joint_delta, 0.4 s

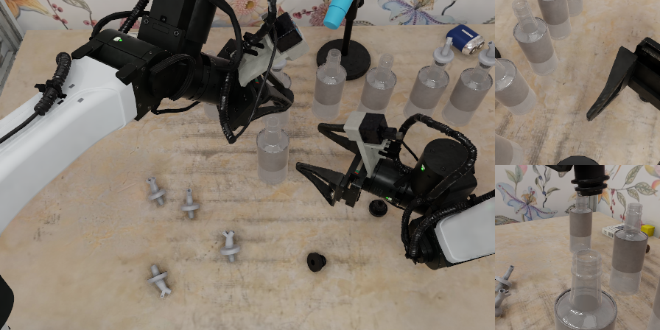R joints 16 112 36 77 -46 0, 373 -66 133, 46 89 0, 89 -46 1, 74. L joints -28 107 96 -35 32 33, 398 -11 224, 28 -74 -61, -95 -30 -7, 27. Camera -8 0 705, 52 5 -85, 3 -100 -4

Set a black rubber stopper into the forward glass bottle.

R500501501496500500501 L515538519446503548480
